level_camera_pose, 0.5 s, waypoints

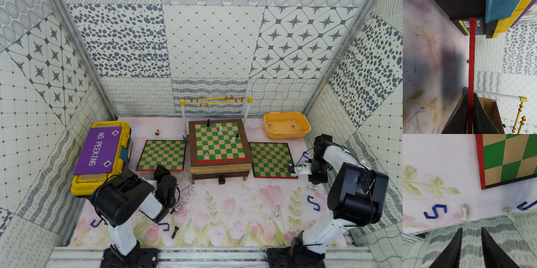R 514 811 400, 28 96 -1, 25 -6 97, 30. L -181 791 443, -33 22 92, -1 -97 23, 6. Camera 879, 1 78 63, 100 -1 0
R629703350528596499525494597030 L455698361467522592499403523006

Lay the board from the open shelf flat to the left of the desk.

R628705347527596494524500597030 L455698360467522592500403524000
